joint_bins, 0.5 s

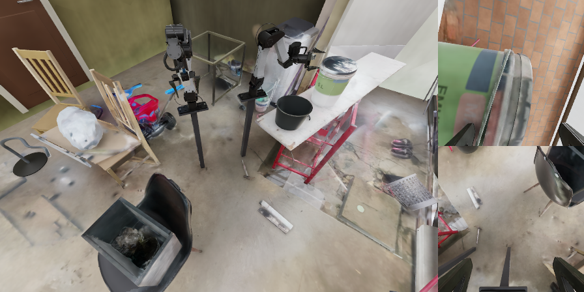R joints -14 76 99 -85 -7 -11, 269 -274 321, 49 0 -87, -1 -100 -1, 92. L joints 93 93 36 67 47 -111, 99 640 251, 69 71 12, -26 8 96, 88. Camera 981 -344 810, -59 18 -79, 31 95 -1

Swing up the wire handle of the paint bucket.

128 128 128 128 128 128 255 128 129 129 138 173 157 246
